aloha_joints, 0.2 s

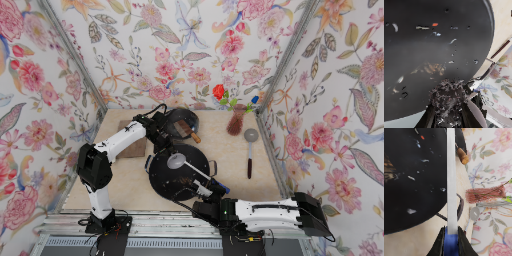R joints 83 52 22 -38 65 2, 170 -170 119, 92 4 -39, 37 -40 84, 18. L joints -30 110 97 -68 35 -48, 296 25 155, -17 -55 -82, 32 -81 48, 30. Camera -124 -72 875, 64 0 -77, 1 -100 1
[-0.523, 1.919, 1.685, -1.181, 0.607, -0.845, 0.32, 1.456, 0.914, 0.385, -0.669, 1.141, 0.028, 0.19]

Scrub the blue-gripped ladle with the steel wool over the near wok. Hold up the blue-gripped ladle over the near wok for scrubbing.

[-0.508, 1.825, 1.623, -1.217, 0.628, -0.819, 0.00, 1.458, 0.911, 0.374, -0.693, 1.149, 0.047, 0.00]
